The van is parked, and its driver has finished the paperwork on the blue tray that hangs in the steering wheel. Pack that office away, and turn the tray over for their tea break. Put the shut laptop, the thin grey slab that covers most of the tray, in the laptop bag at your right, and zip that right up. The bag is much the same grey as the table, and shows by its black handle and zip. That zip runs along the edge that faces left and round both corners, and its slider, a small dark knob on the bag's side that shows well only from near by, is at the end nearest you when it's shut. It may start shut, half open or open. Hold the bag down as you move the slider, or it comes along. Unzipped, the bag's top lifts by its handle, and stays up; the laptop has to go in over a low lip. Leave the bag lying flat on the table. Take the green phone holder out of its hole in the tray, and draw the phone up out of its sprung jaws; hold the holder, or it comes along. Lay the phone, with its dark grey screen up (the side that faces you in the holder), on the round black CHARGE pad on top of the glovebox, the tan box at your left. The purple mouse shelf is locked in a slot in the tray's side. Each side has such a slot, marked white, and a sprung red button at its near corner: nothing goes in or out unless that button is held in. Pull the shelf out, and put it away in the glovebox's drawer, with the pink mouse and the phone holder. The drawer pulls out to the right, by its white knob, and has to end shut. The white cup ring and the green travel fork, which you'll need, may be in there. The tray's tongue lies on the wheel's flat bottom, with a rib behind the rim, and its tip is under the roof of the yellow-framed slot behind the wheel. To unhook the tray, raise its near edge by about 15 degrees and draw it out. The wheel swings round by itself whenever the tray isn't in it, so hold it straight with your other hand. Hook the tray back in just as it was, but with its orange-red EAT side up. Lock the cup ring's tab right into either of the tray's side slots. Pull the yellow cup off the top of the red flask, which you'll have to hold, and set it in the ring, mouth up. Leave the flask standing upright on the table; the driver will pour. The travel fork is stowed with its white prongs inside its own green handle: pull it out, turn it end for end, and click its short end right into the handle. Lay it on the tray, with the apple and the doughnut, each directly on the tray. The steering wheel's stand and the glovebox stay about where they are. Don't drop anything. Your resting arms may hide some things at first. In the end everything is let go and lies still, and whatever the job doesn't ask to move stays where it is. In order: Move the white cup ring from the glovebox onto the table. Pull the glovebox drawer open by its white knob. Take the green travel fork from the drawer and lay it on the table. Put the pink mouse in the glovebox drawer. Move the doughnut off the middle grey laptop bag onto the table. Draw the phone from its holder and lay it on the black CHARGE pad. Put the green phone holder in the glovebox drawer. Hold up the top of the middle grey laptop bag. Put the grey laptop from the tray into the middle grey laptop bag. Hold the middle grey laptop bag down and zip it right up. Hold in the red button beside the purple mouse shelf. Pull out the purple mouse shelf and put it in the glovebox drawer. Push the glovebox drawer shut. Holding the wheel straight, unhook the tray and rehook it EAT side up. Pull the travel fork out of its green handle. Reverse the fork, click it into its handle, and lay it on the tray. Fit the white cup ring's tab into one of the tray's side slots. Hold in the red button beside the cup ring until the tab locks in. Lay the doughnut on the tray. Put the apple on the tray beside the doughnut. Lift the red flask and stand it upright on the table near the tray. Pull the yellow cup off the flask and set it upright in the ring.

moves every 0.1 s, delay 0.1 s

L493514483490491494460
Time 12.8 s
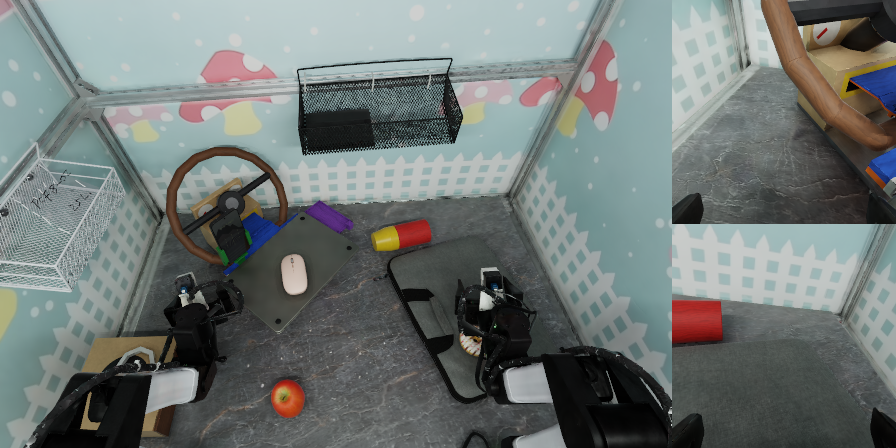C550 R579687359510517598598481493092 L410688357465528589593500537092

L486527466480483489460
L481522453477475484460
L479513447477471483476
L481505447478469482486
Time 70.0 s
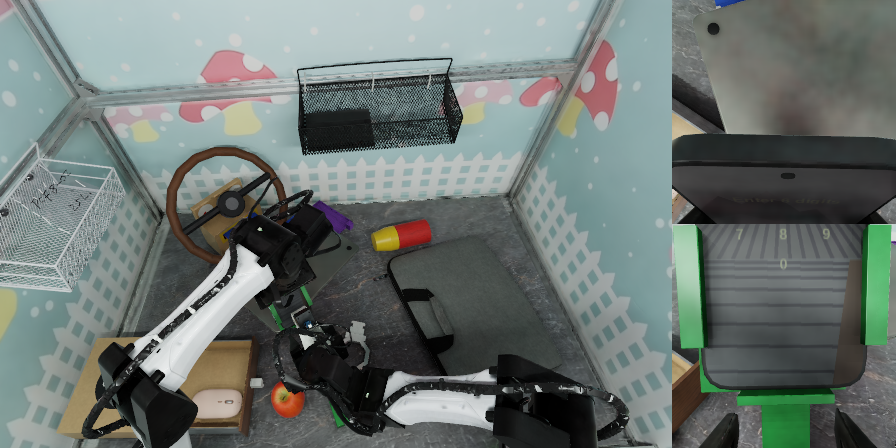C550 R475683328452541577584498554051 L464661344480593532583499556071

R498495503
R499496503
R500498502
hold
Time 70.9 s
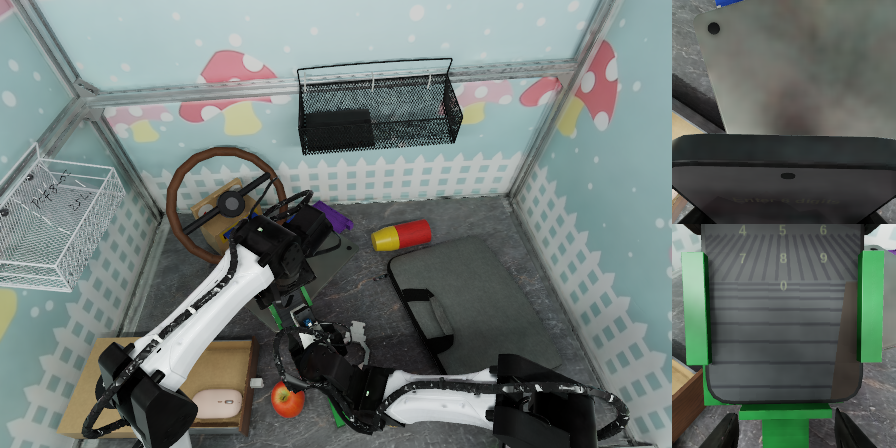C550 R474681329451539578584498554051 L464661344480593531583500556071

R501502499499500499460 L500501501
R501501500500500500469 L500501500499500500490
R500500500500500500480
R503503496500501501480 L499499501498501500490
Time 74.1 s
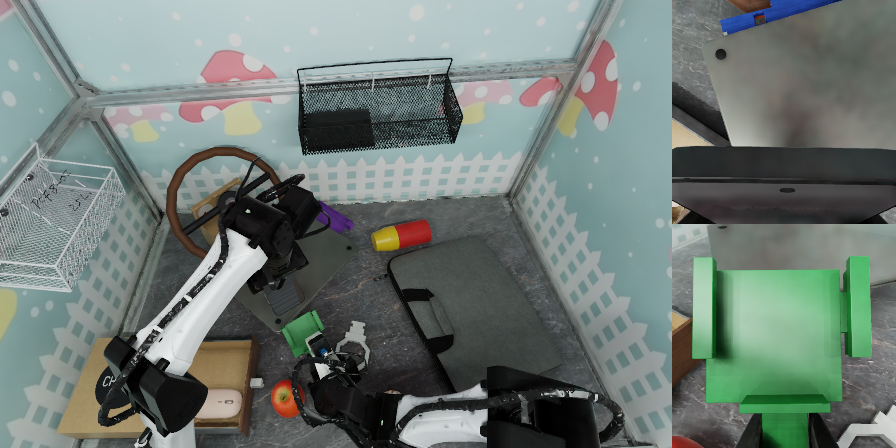C550 R481692320451539578584498554022 L461656349480593530583500556071

R501502500
R501502500
R501502500
R501502500
hold
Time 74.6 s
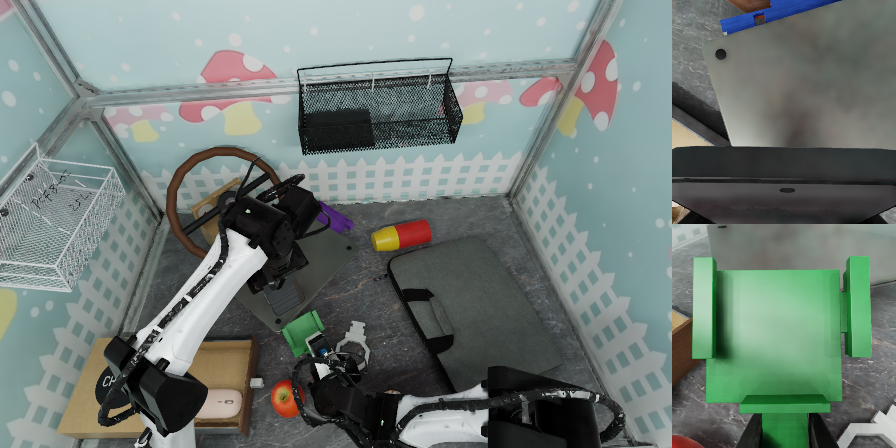C550 R481692319451540578584498554022 L461656349480593530583500556071

hold
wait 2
L493502499496513503490
L487504497492527505490
L473508491486539507490
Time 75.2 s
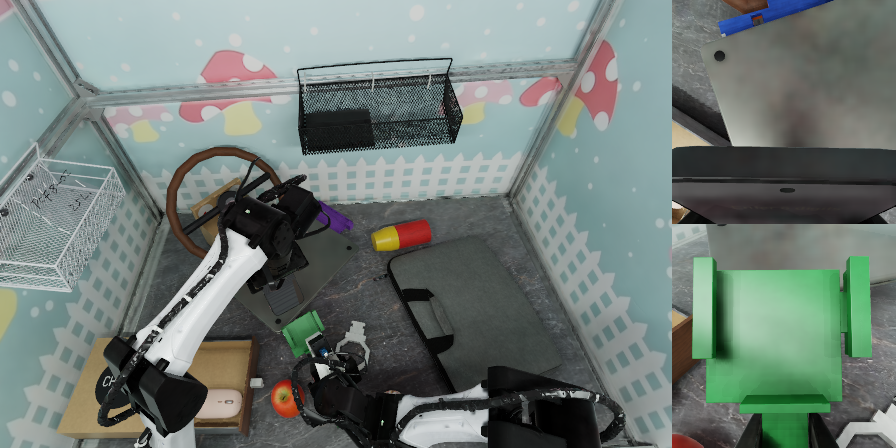C550 R481692319452540578584497554022 L460656349481593530588503547071

L459512488483545508490
L449514482481548508490
L447515476481549508490
R499502499500498500490 L447515470481549508490
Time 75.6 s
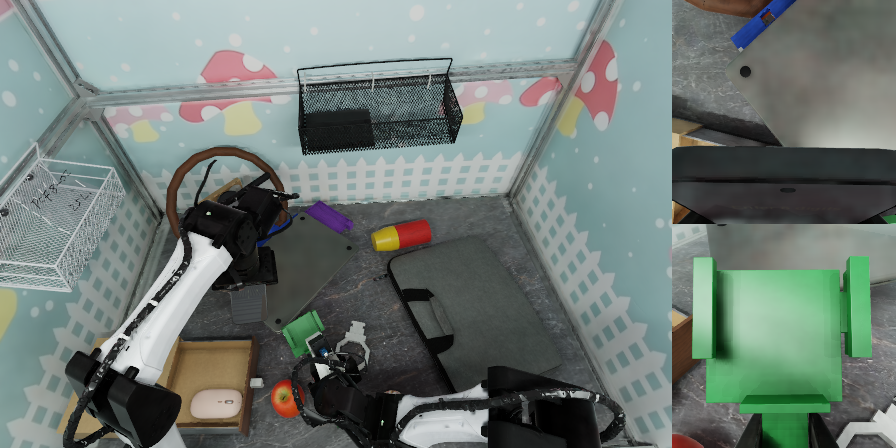C550 R481692319452540578584497554022 L446659345482596521598515514071

R499503498500498499490 L447515466481548507490
R495505495498493495490 L446515465482547507490
R490507491497488491490 L446515464482546507490
R478501488494479486490 L446515463481546507490
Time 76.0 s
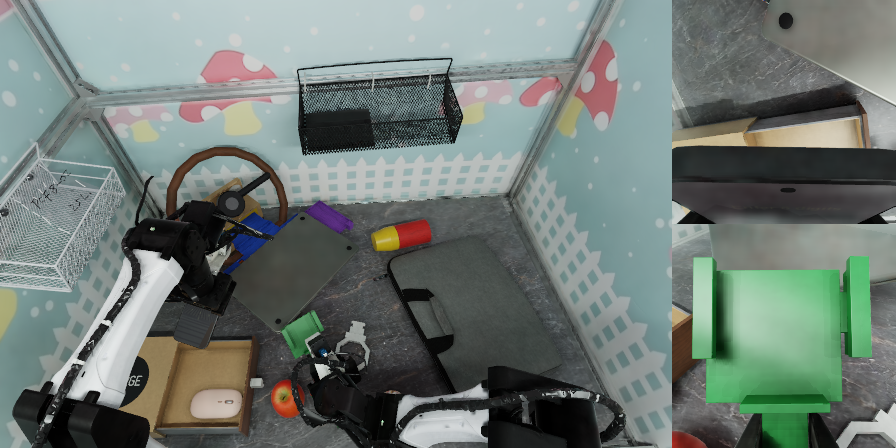C550 R481693319450541576583497556022 L426662334480597511593522471071

R467492486492472483490 L446515463481546506490
R459483487491468482490 L446515461480546507490
R457482484491465481490 L446515459480546507490
R457492481490462480490 L450514455480546508490
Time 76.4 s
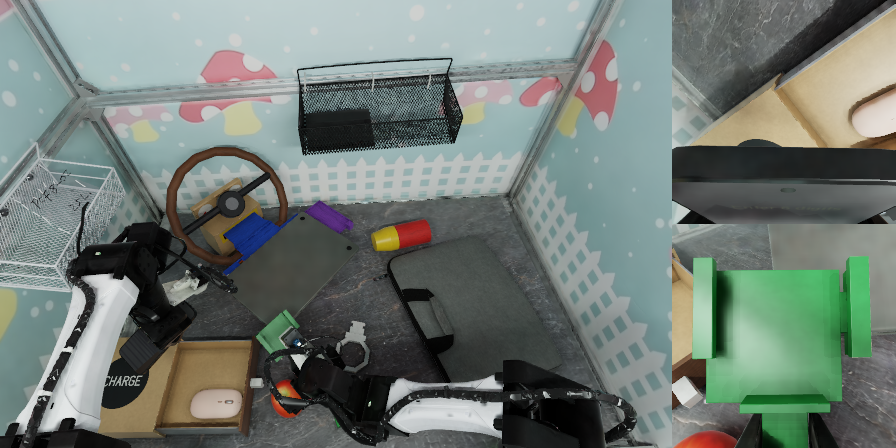C550 R469685318439551561568493573022 L407665321477597503573519435071

R456505480489460478490 L452514452480545507490
R457527480489459475490 L458514448480542507490
R459541479488459474490 L461513446481539506490
R462549480488461475490 L471512454484530504490
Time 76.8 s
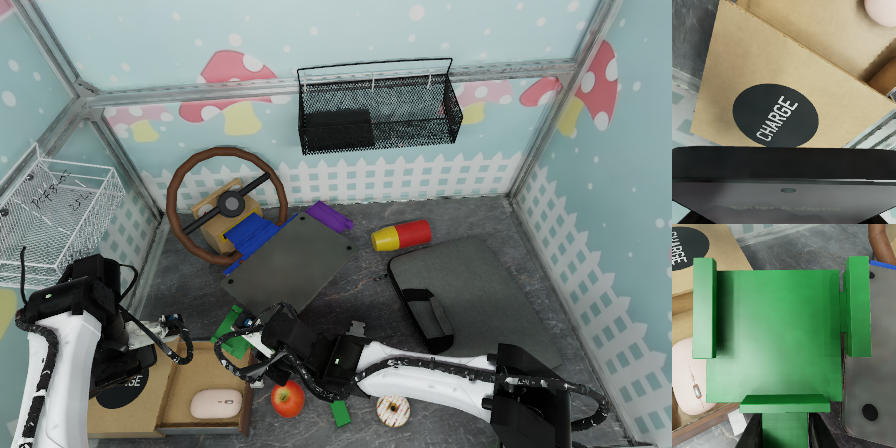C550 R452677318430562535539492592022 L391668305469595497543512411071

R464550481488463478490 L477511463487522503490
R465541488491471484490 L488510480491513501490
R465532495493478490490 L495510492495506499490
R480524495495485493490 L498508499497502499490
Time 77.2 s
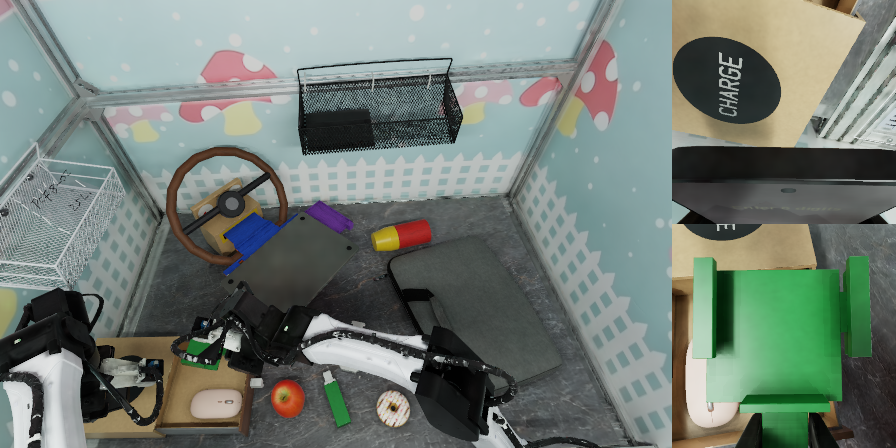C550 R436684318434574510510495599022 L385670292464593494526504404071

R494520494495490494490 L499508500
R506520492495493494490 L499508499498500498490
R504518494496495495490 L500508499497500498490
R502517496496496497490 L500508499497500498490
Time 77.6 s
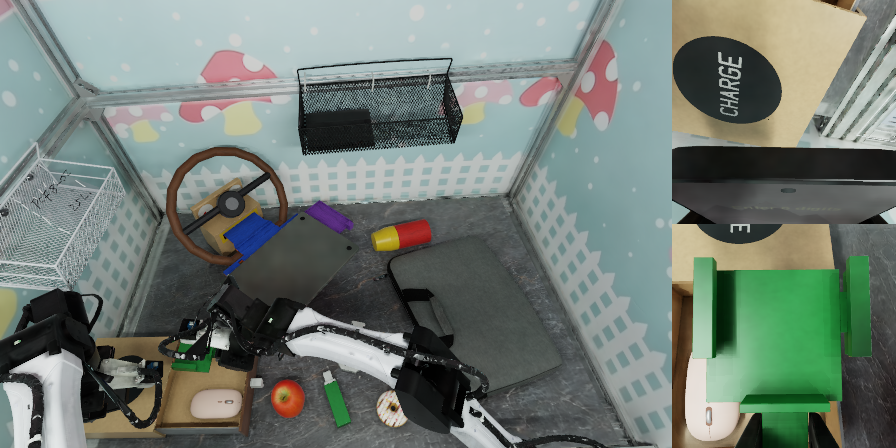C550 R432686317436576504502496600022 L384670292464593494525504403071

R501516497496496497490 L500507499498499498490
R501515498497497498490 L500505500
R501512498498498498490 L500503500
R500507498
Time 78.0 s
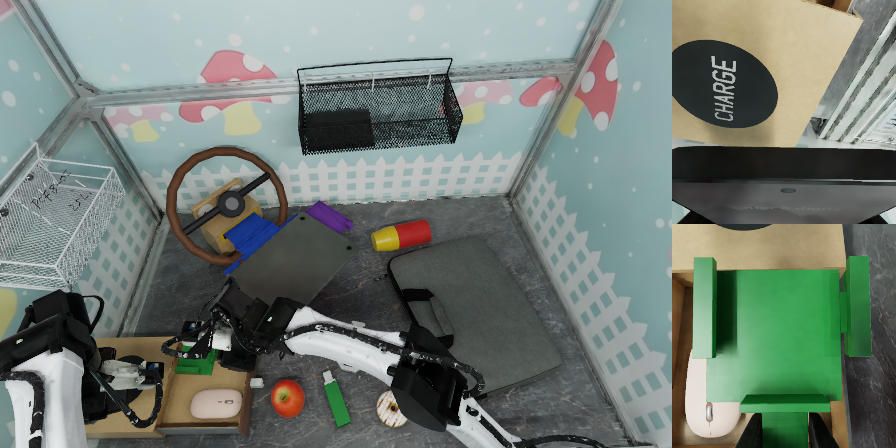C550 R433689317437578501499499600022 L384671292465593493525502403071

R500503498
R500502499
hold
hold
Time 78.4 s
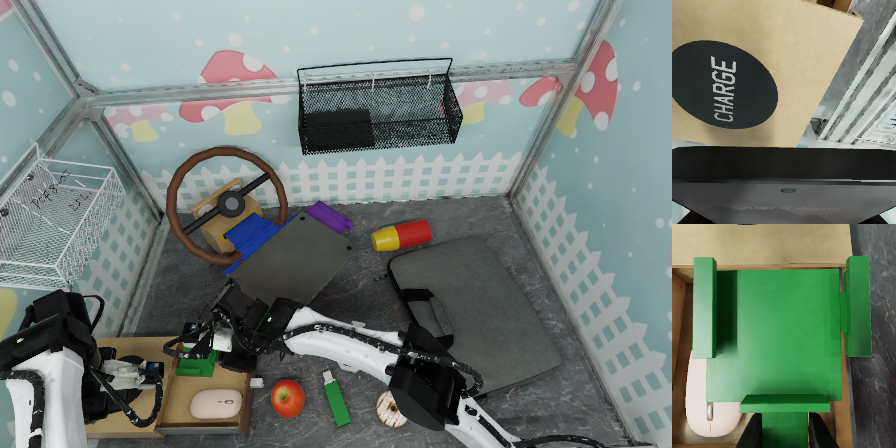C550 R433689317437578499498499600022 L384671292465593492525502403071

R501514500500501495490
R502526502500501491490
R499534503500501489490
R497535505501501489490
R497528505502501492490
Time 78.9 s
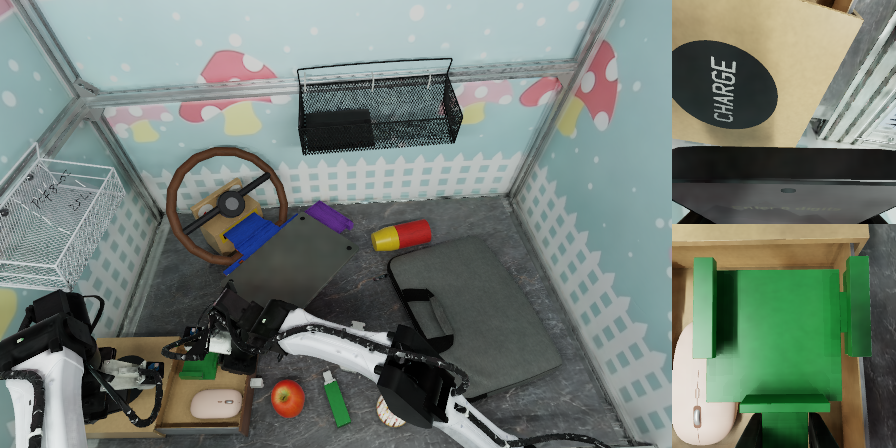C550 R432697317443582498498502600022 L384672292465593492525501403071

R497521505503501495490
R499517504503501497490
R497515504504501498490
R497514503503501499490
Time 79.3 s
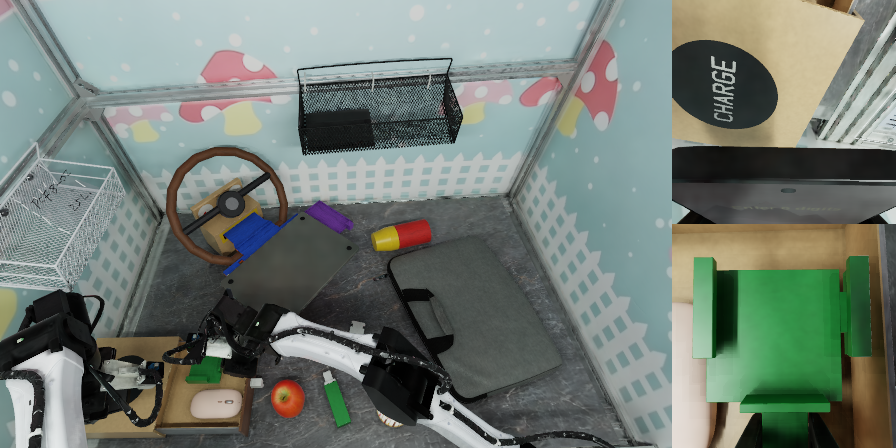C550 R432706318448585497498502600022 L384672292465593492525502403071

R499518502503501498490
R501516502502501497490
R503515501502501497490
R504514500501501496490
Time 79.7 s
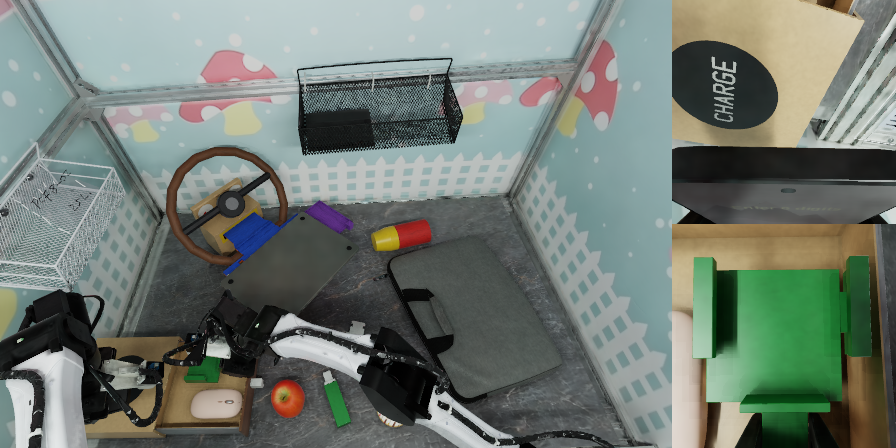C550 R430707319446584498498501600022 L384672292465593493525502403071

R505514500501501496490
R505514500501501496490
R505514500501502496490
R505513500501502496490
R506513499500501496490
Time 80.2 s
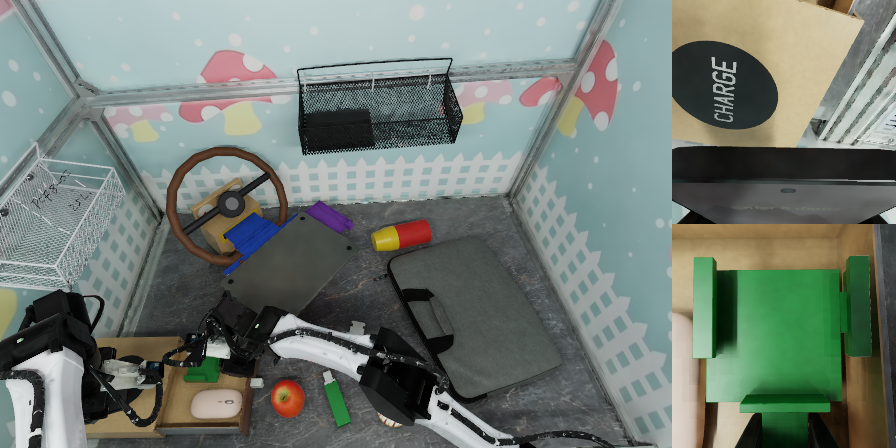C550 R430707319446584499498500600022 L384672292465593493525502403071

R506512499500501496490
R507512498499501495490
R507511498499501495490
R507511498499500495490
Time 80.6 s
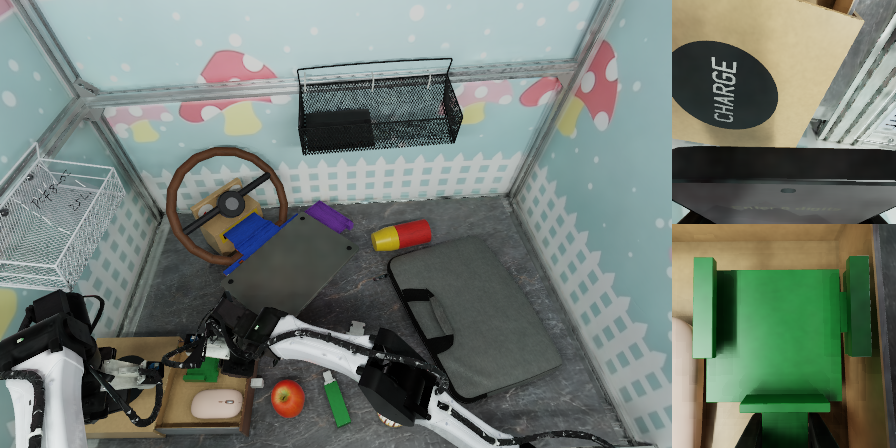C550 R429707319445584500499499600022 L384672292465593493525502403071

R507511498499500496490
R506510498499500496490
R505508498499500497490
R504505499
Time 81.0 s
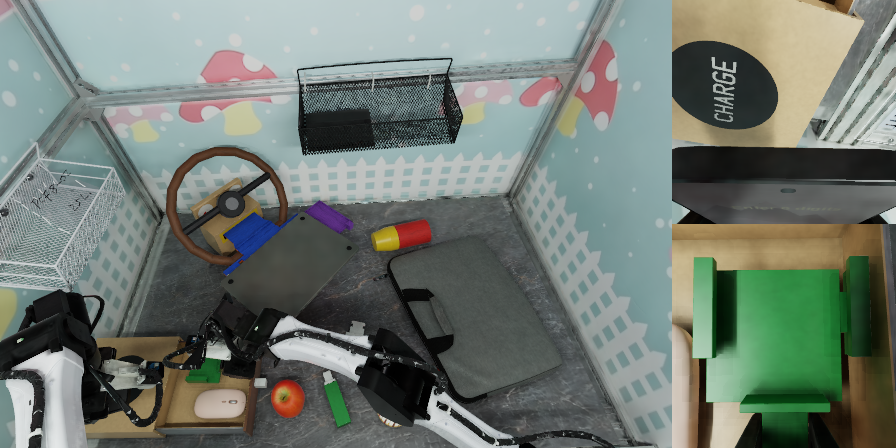C550 R430710319448585501499499600022 L384672292465593493525502403071

R503499500
R503497500
R502497499
R501497499
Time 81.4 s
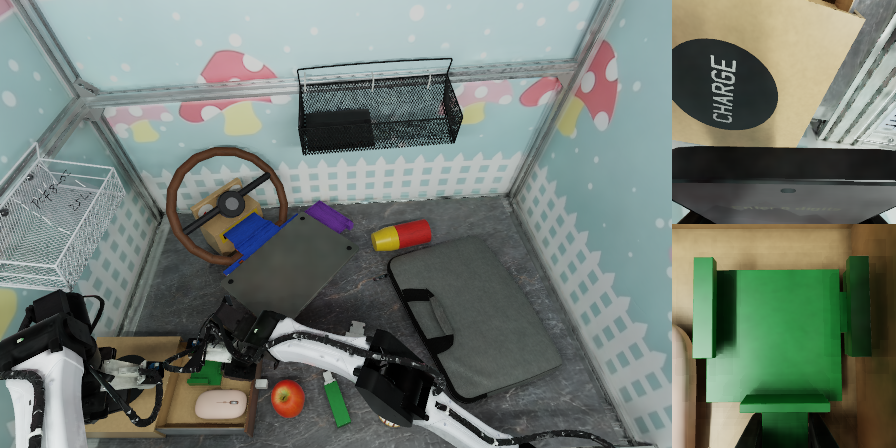C550 R431711319449586500499499600022 L384672292465593493525502403071

R500495499
R500495499
R500495499
R500495499
R500495499
R500495500
R500496499499500500521
R501496499499500500521
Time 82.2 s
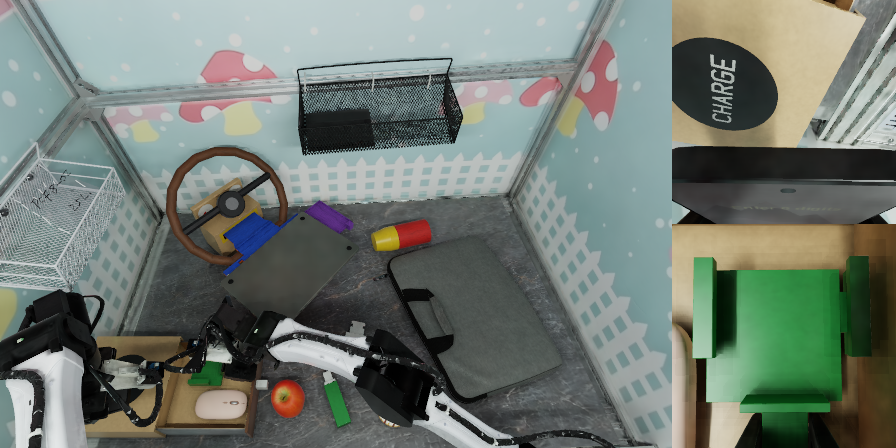C550 R431711319449586500499499600023 L384672292465593493525502403071

R504494498499500498519
R507492503500501497500
R512477502500501495500
R515462500499501494500
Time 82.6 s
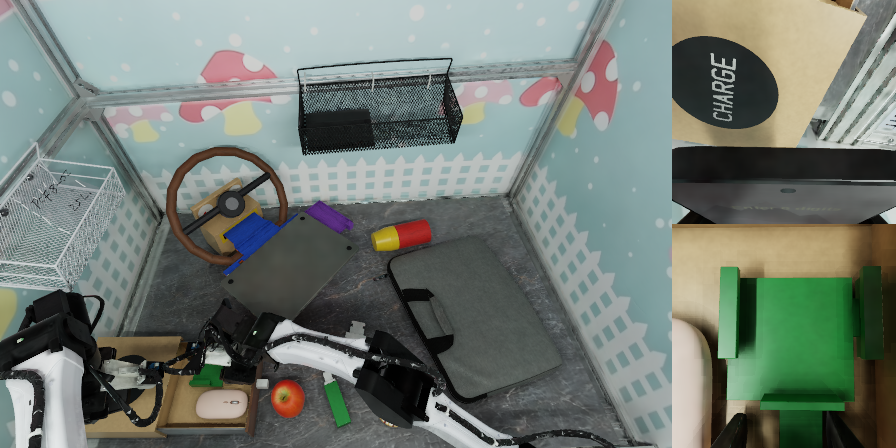C550 R431711316450586497498502600042 L384672292465593493525502403071

R512443503500503497500
R504426506502504502500
R507416512504511508500 L499500501
R513414515505518511500 L498500502501500501490
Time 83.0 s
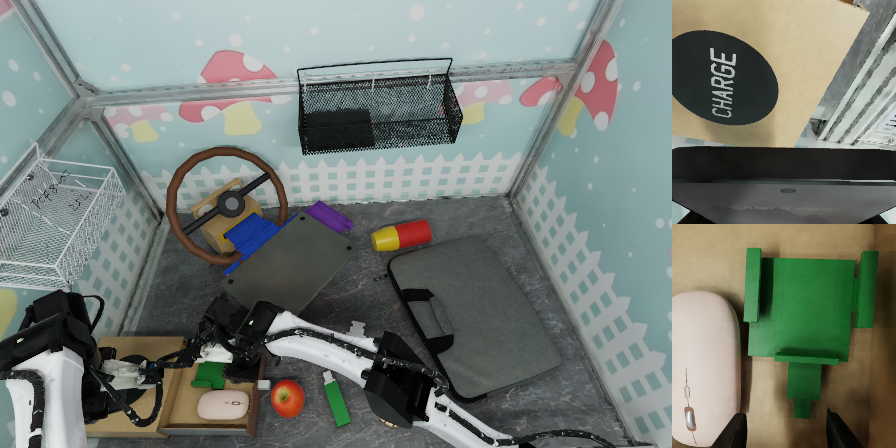C550 R437698315458590496500505600042 L384672292465593493525502403071

R540431514502525507500 L496506508502501502490
R553436515502530507500 L495512512503501502490
R562444517502532506500 L494523518503502502490
R560449520504532507500 L494530523503502503490
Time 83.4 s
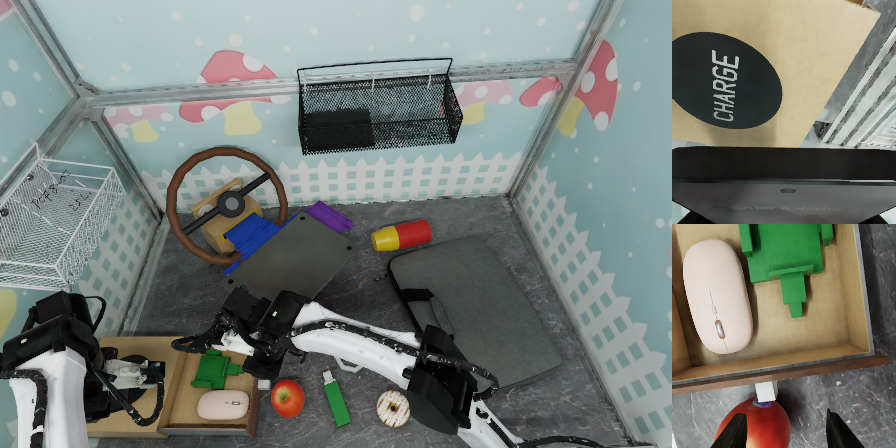C550 R461687312468595501525507597042 L383675294465593493525502403071

R557458525504531508500 L495535525503502502490
R558466528504530507500 L496535525503502502490
R557474533504529506500 L494527525503502502490
R557478537505527506500 L494521526503502502490
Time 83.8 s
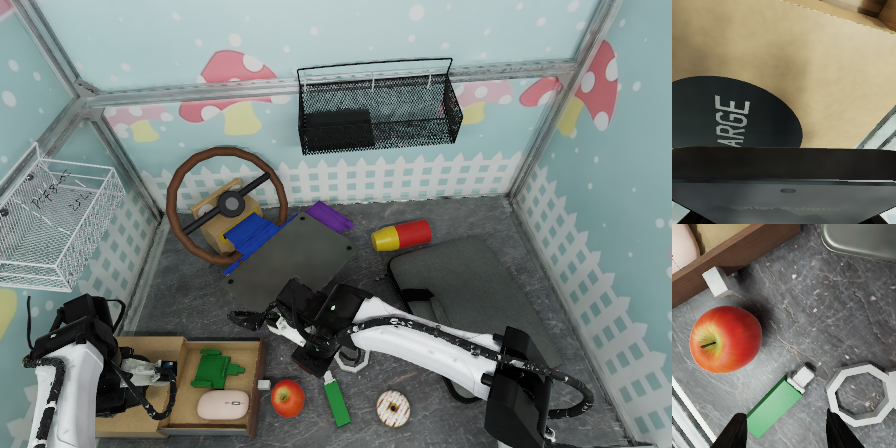C550 R484683314474596506549507587042 L383687298466594493523501403071

R557485540505526505500 L493515528503502502490
R558489543506524504500 L493513526503502502490
R557492545506523503500 L495513519502502502490
R558495546507522503500 L497512513501501501490
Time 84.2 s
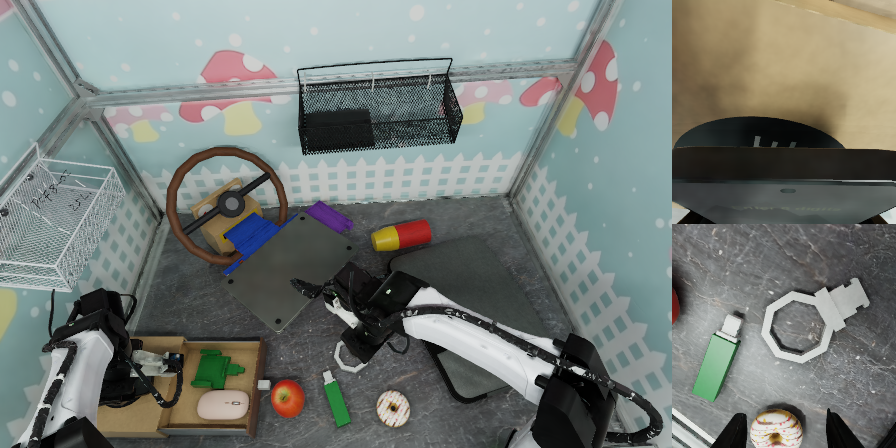C550 R508684321482598509571506570042 L382693305465594494521501402071

R558496547507521502500 L499507507
R560496548508521501500 L501504503
R559496551509520500500 L501501502
R561497551509519499500
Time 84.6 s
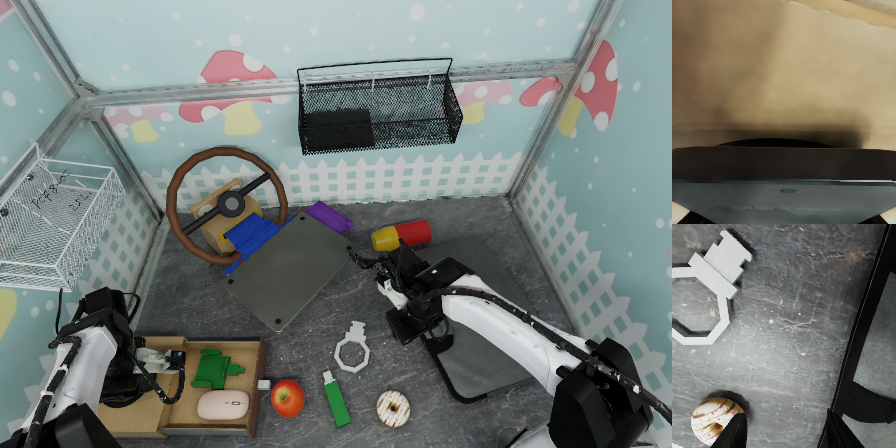C550 R533689330490599509588505548042 L381695307465594494521502402071

R559498553510518499500
R556501554511517499500
R535512544509511499500
R515521533508505499500
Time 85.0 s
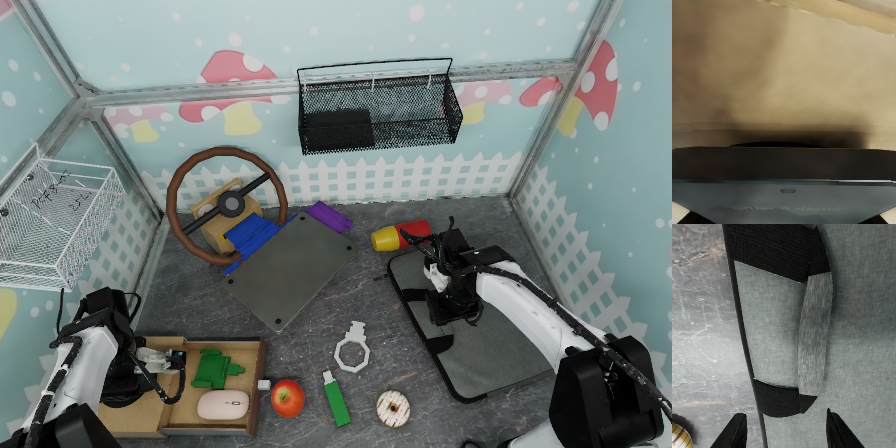C550 R554692338496599509597502525042 L382695307465594495520502402071

R500513526509500500500
R495501526511499502500
R493490530513499502500
R493489529513499502500
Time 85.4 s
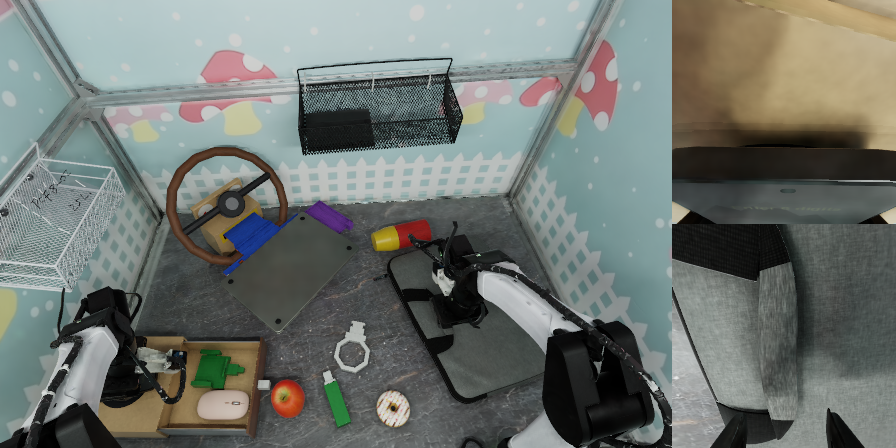C550 R558699339498600506598501522042 L382696307465594495520502402071

R494489527512499502500
R494489526511499502500
R495489524510499502500
R496490520509499501500
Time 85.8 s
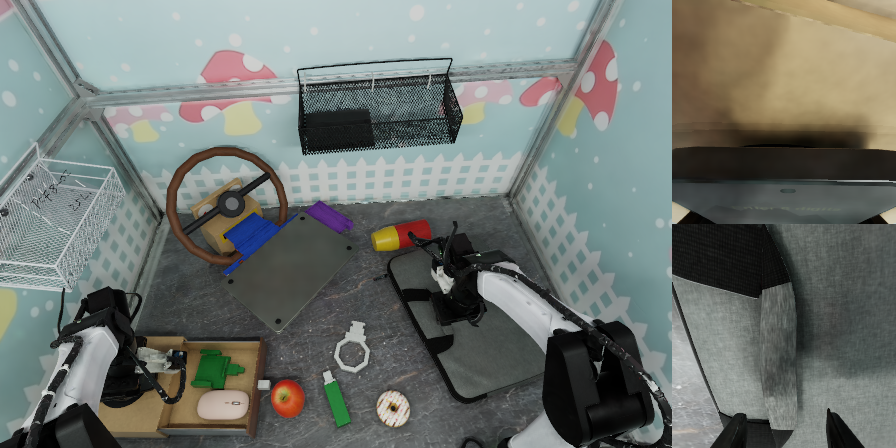C550 R558698341497599510598501522042 L382696307465594495520502402071

R497492515506499501500
R499496507503500500500
R500498503
hold
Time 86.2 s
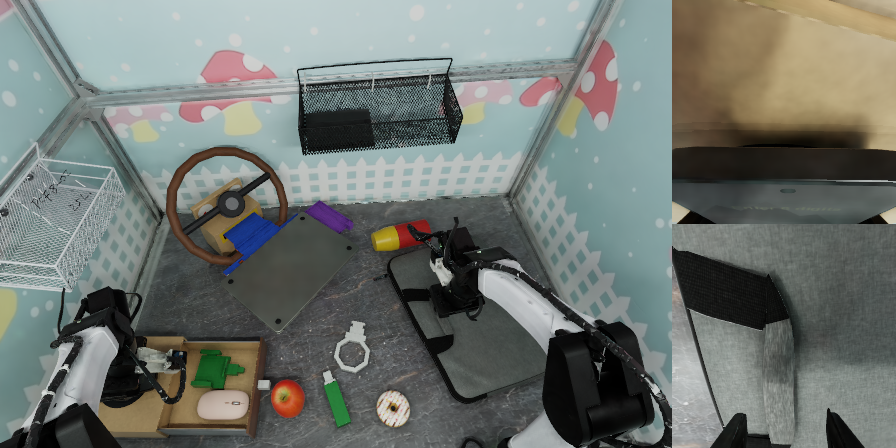C550 R557696346496599516597500523042 L382696307465593495520502402071

hold
hold
R500500499499500500512 L501500498499500500515
R500500499499500500512 L502499497498500499515
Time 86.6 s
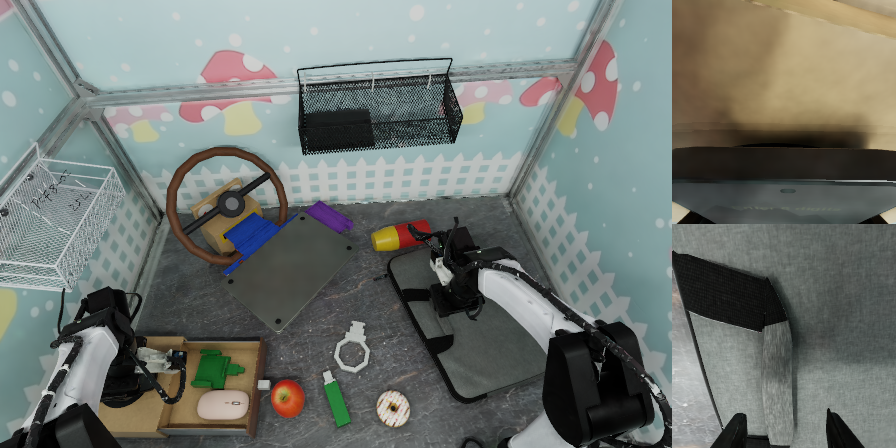C550 R557696346497599517597500523045 L382695307465593495520502402071

R500500499499500500507 L506494493497499498514
R500501498 L512490489496498497500
R500502497 L519473494498498498500
R500501498 L523459500502499500500
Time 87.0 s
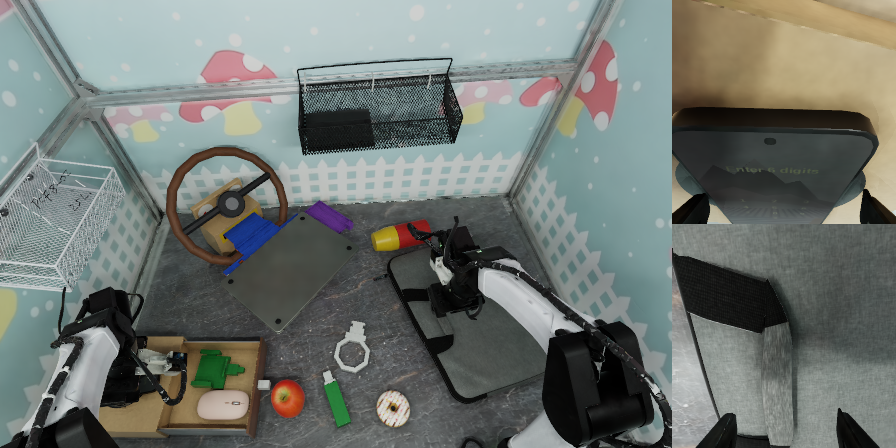C550 R557696346497599517597500523054 L383694306464593493521500402085

L528451515516505506500
L533452523528511510500
L536460524535515513500
L534469524537515514500
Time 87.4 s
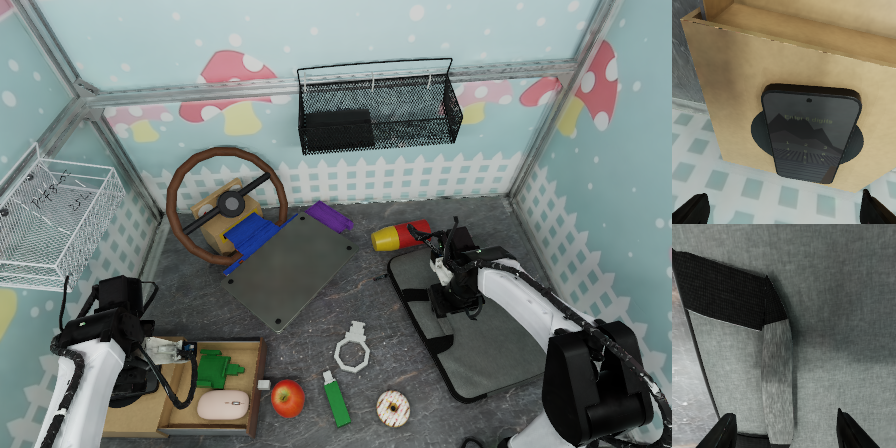C550 R557696346497599516597500523054 L393678311457589517509523403085

L534475527538515514500
L535473531540514513500
L543471533541515509500
L550469534541515505500
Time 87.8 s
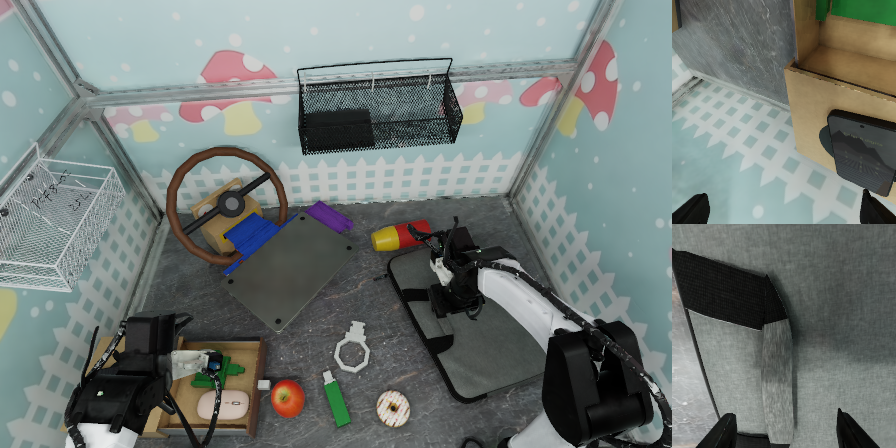C550 R557696346497599516597500523054 L407672315456568558483557420085

L548470532536513501500
L543473529530510497500
R499500501501500501500 L544469529530507494500
R499499502 L551466529531507491500
